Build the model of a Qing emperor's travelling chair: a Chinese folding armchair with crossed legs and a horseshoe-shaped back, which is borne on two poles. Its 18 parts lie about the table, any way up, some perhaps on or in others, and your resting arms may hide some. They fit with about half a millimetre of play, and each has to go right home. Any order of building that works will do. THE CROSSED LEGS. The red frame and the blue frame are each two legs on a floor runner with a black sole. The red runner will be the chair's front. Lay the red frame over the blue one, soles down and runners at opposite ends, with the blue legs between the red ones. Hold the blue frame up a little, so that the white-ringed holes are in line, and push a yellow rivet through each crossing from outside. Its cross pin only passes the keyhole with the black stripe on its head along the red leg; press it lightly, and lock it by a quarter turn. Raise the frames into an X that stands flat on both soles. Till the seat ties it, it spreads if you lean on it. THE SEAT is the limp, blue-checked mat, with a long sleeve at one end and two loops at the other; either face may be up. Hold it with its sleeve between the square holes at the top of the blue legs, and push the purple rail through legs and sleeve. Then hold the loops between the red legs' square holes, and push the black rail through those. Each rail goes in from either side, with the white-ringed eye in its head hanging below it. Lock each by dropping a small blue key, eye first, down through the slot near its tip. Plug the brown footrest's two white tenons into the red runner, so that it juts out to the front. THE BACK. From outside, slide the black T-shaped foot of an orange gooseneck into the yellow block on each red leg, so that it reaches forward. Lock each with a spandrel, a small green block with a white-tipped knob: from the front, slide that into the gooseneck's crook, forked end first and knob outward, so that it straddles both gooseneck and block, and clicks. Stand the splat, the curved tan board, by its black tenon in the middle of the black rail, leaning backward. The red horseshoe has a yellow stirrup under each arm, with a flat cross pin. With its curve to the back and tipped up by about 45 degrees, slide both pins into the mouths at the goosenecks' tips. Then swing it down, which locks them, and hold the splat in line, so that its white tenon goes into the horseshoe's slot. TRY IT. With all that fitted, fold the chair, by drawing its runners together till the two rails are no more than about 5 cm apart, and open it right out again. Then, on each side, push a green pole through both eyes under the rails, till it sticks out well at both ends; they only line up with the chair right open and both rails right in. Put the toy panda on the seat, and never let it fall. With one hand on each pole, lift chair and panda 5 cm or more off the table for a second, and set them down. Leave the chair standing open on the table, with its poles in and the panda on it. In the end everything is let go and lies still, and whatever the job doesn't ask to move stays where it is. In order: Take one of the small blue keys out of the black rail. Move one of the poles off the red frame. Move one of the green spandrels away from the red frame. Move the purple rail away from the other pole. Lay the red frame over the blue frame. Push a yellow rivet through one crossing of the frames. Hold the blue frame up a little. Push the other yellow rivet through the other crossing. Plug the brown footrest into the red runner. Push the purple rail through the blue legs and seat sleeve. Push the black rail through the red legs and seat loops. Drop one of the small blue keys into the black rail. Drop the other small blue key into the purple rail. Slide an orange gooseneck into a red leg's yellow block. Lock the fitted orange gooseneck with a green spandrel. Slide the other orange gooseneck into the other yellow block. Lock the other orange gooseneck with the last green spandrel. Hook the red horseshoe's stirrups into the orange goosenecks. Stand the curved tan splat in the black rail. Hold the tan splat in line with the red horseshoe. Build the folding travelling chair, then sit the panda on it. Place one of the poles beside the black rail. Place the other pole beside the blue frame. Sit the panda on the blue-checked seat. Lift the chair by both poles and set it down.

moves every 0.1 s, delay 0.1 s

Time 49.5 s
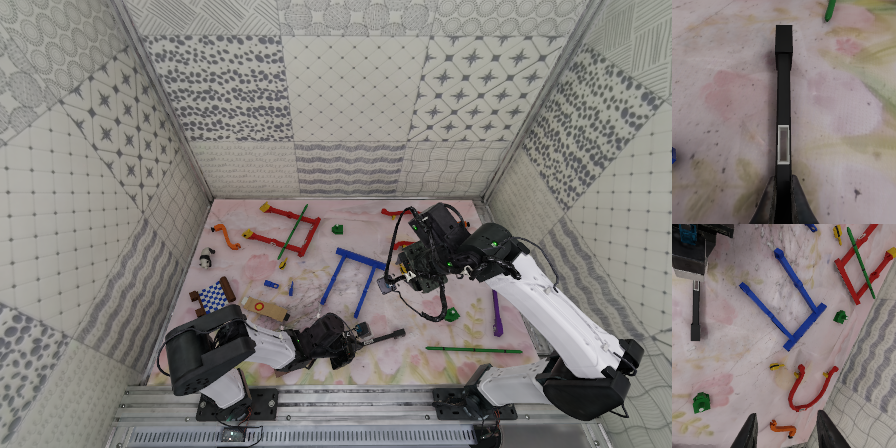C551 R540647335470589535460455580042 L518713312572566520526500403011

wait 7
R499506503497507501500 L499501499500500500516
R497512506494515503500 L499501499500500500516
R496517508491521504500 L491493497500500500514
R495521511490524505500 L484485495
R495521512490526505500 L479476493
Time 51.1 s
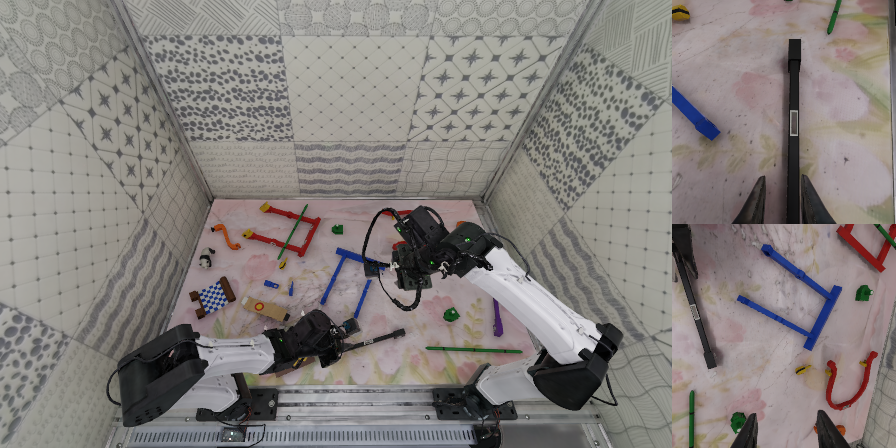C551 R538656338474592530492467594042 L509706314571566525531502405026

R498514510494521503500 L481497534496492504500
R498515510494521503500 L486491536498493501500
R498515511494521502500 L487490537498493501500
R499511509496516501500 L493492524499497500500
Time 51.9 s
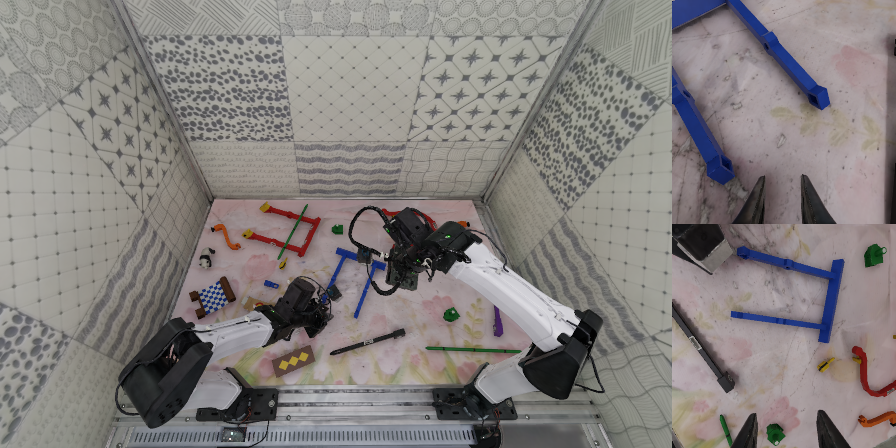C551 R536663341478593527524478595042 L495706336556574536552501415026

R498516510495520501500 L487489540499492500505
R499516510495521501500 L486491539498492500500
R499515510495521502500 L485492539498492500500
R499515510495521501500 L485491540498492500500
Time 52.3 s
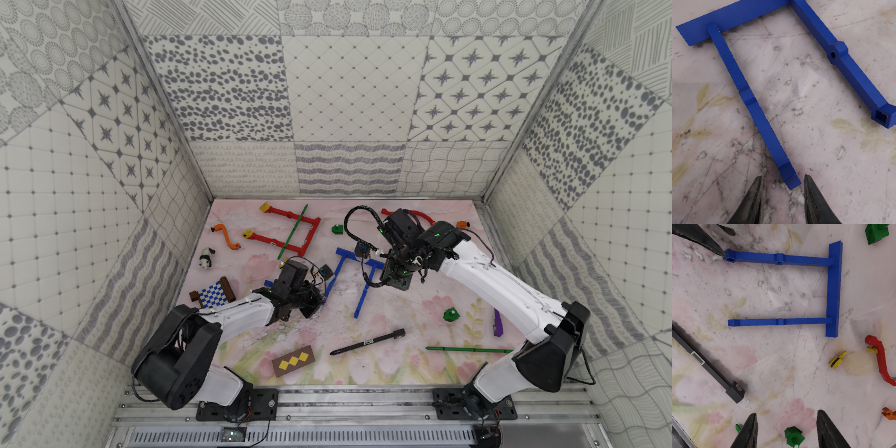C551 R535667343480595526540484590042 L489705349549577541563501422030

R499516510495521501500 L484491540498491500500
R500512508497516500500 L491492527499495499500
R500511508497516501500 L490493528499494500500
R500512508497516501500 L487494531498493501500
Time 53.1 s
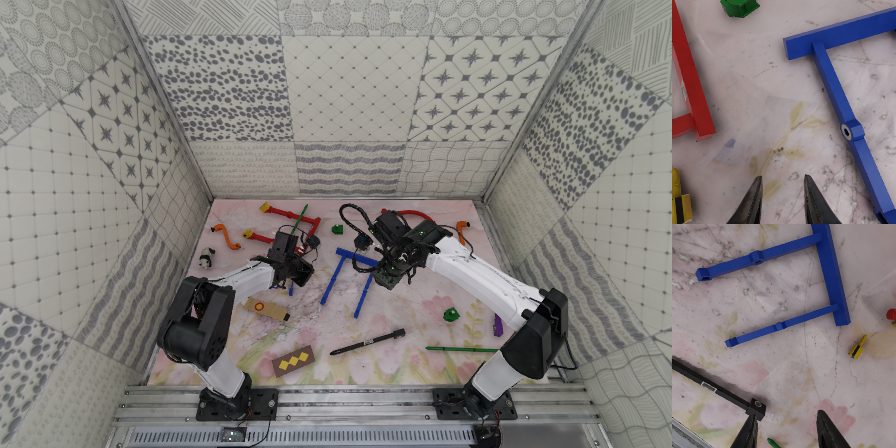C551 R533674346484596523566493575042 L478702372537581546577501436030

R500516510496521500500 L479495542497487501500
R500516510496521500500 L478495541497487501500
R499514511497521500500 L478495541496487501500
R499513511498521500500 L478495541496487501500
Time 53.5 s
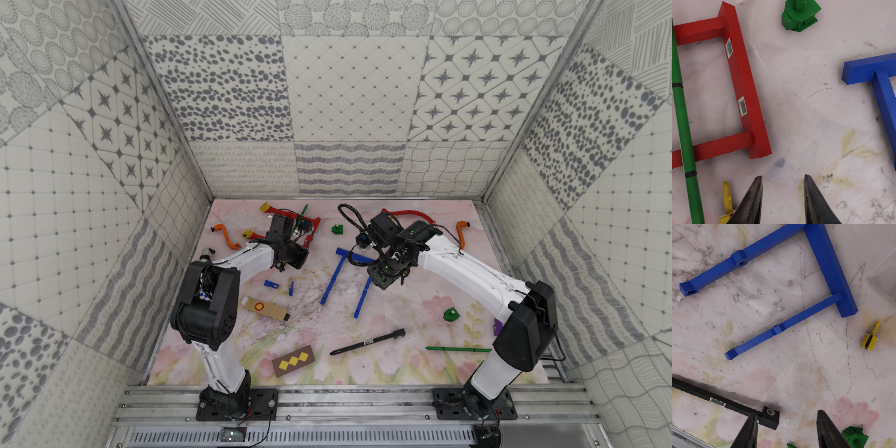C551 R532679348487597520578498562042 L472701386529583548584502446030

R499513512498521500500 L478495541496487501500
R499512512498521500500 L477497540495487501500
R499512512498521500500 L477498539495487501500
R499511513499521500500 L476498538495486501500
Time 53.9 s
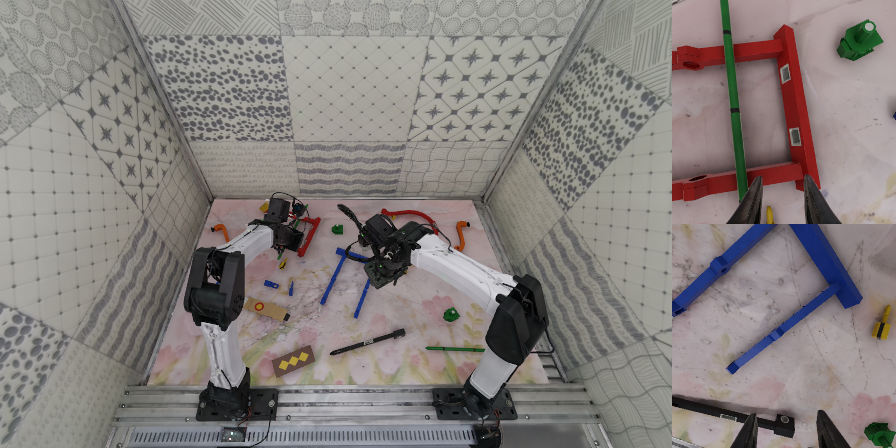C551 R531683349489598518588501547042 L466700400521585549590502456030

R498510514499521500500 L476499537495486501500
R497511515499524500496 L483500524495490500500
R497514516499527500500 L490502511496494499500
R497516516499529499500 L495503499497497499500
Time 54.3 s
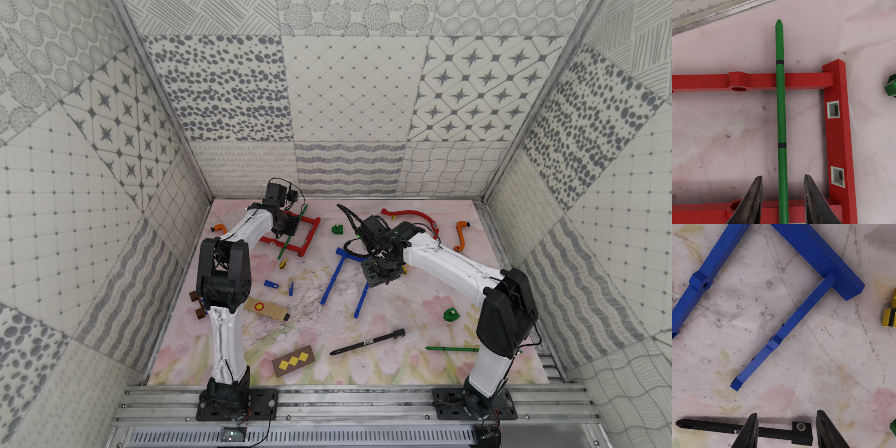C551 R530688351492598516595503530040 L460699412514586549594503467030

R498517516499530499500 L498502499498498499500
R497516517499530499500 L499501502
R498516516499530499500 L499500502
R498515516499529498500 L499500503
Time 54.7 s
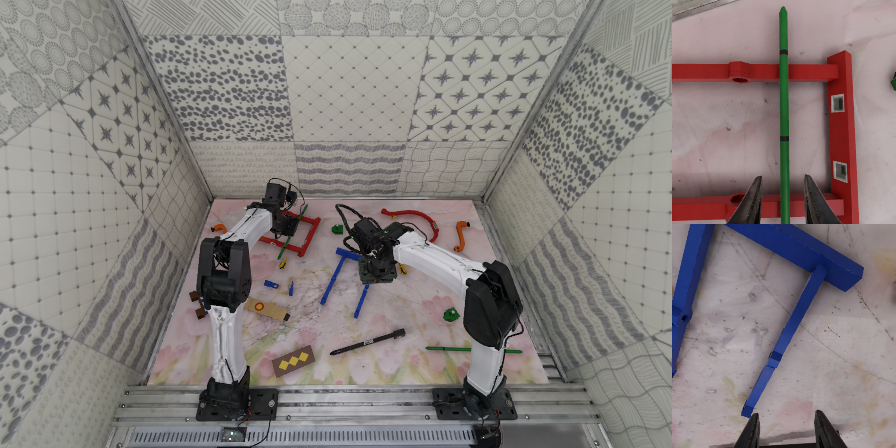C551 R528693353495599514600504507039 L459699411514588546595502468030

R500514514500526498500 L500499504
R501512513500523498500 L500499503
R503507510501516497500 L500499503
R502506510501514497500
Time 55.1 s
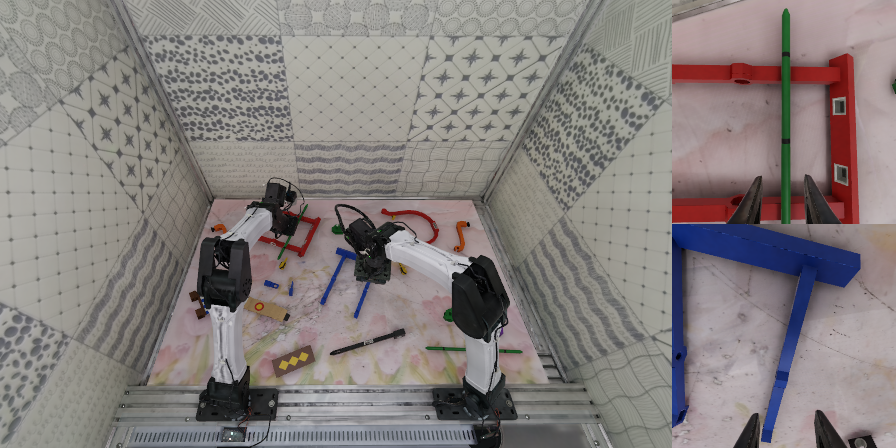C551 R526698356498599512598504482039 L459699411514587547595502469030

R502506509501513497500
R502508509501514497500
R503509509501514496500
R503508509501513496500
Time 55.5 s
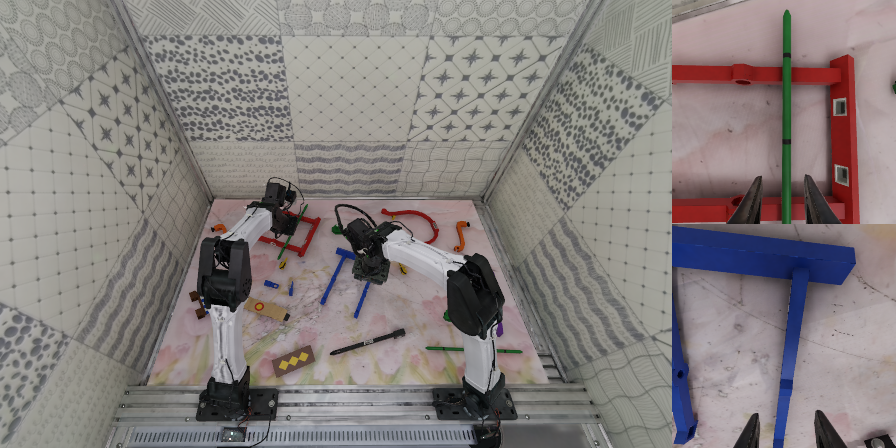C551 R526700358499599512595504471039 L459699412514587547595502469030

R503505509501510496500
R504502507501507497500
R505501506501504496500
R505501505501503496500
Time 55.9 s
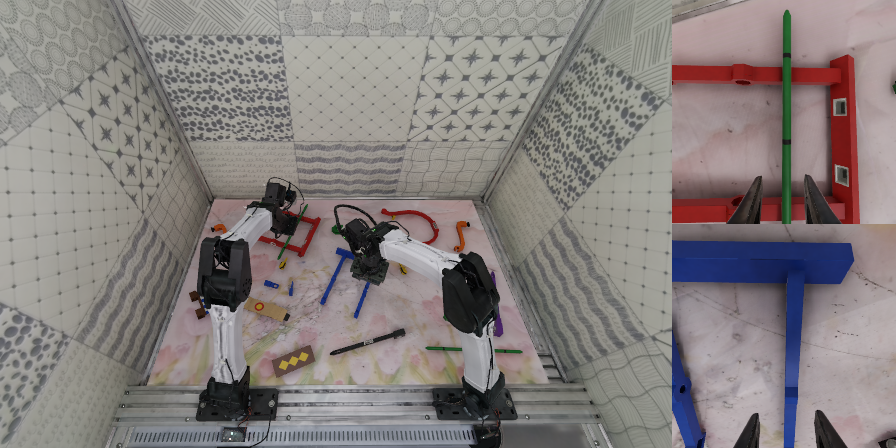C551 R525702359500599511593504463039 L459699412514587547595502469030

R505501505501502496500
R506501504501502496500
R506502503501502496500
R505502501500501497500
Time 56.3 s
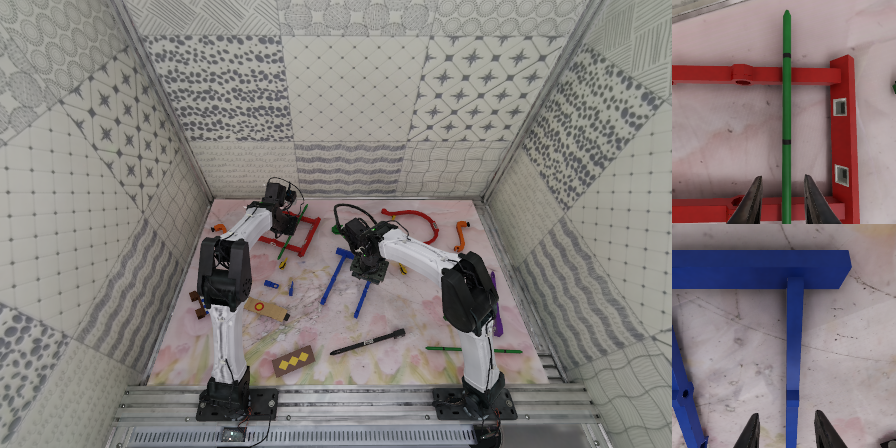C551 R525702360501599512593504462039 L459699412514587547595502469030

R503501501
hold
hold
hold
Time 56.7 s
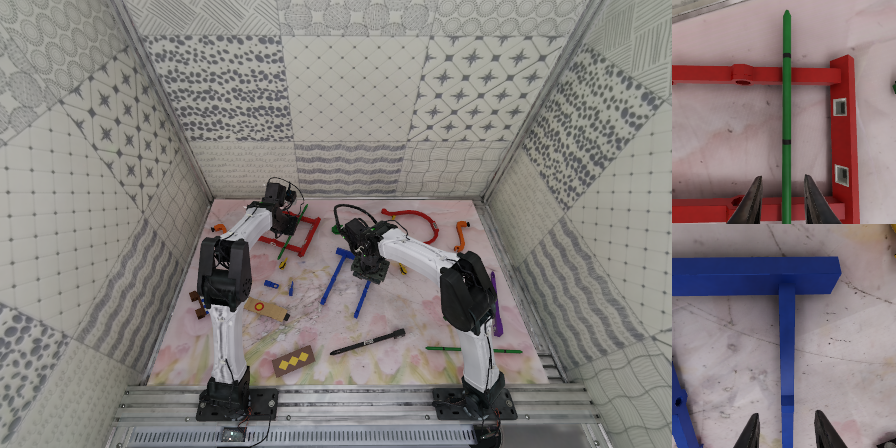C551 R526702360504599512592501461039 L459699412514587547595502469030

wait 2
R500509500 L502507504
R500516501 L505513507
R501522501 L506517509
R502525500 L507516508501501499500
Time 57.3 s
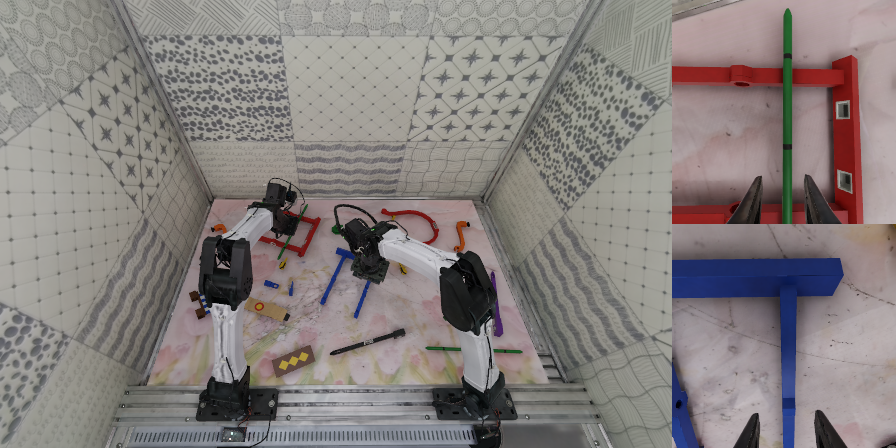C551 R526703360503599513592502461039 L459702413513588546595502469030

R501521500 L506510506
R500517501500500501489 L506505507503500499494
R499514501500499501489 L506505506502500499494
R500515500499499500494 L506508505
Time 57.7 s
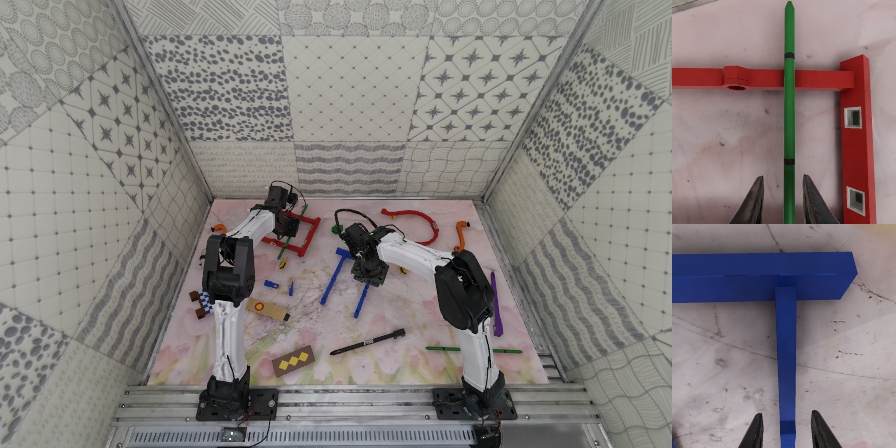C551 R527708361504599513592501460031 L460705415514587547595502469027

R500516500 L506510504
R501517499 L506508504
R501515498 L506504504
R501511498 L506501503
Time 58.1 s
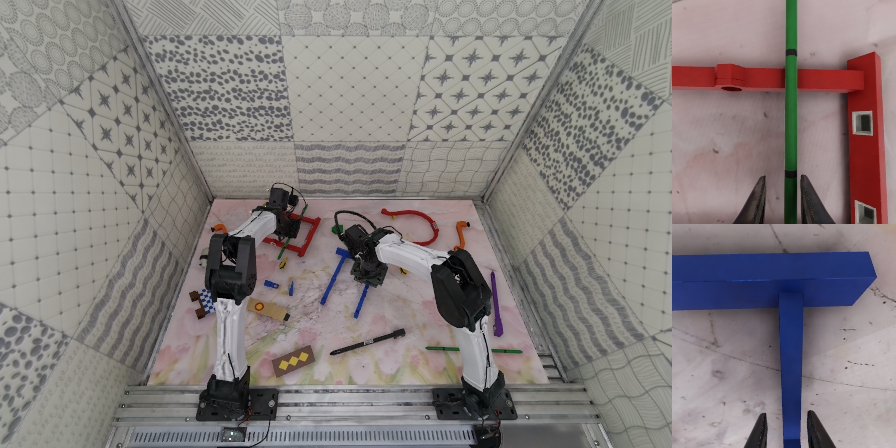C551 R527711361504599512592501460029 L460709416513587547595502470025

R501508498 L506499502
R501507497 L505499502
R501507497 L505499501
R501507497 L505499501
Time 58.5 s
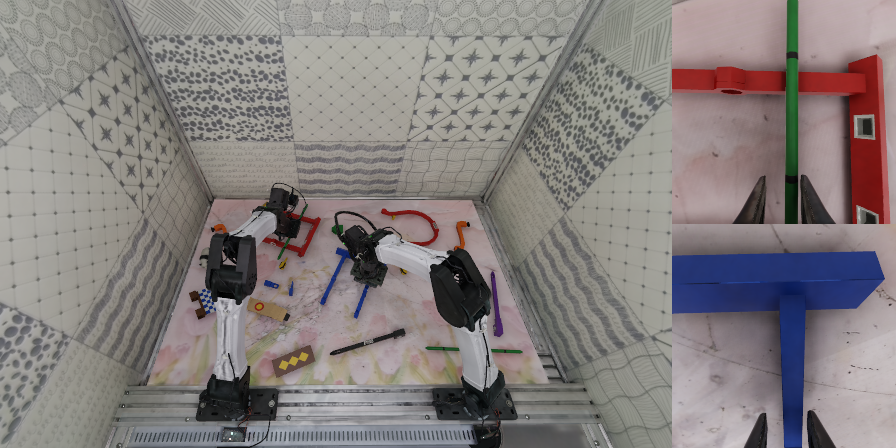C551 R527712362504599512592501460029 L460709417514587547595502470025

R501505497 L505500500
R500503498 L503500499
R500502498 L501501500
hold
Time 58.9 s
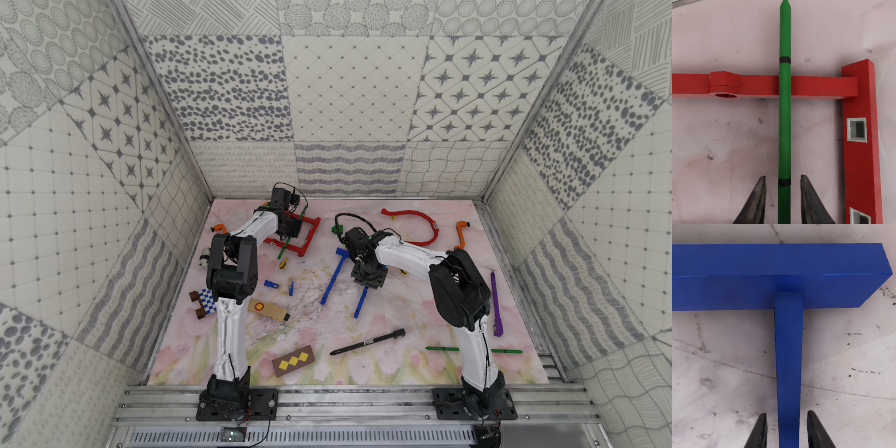C551 R527714361504599512592501461029 L461709417514587548595501469025

R499500499500500501471 L499501500500500501475
R499499500500500501471 L499500500500500500475
R499499500500500501489 L499500500500500500491
R499499500500500501488 L500500499500500500492
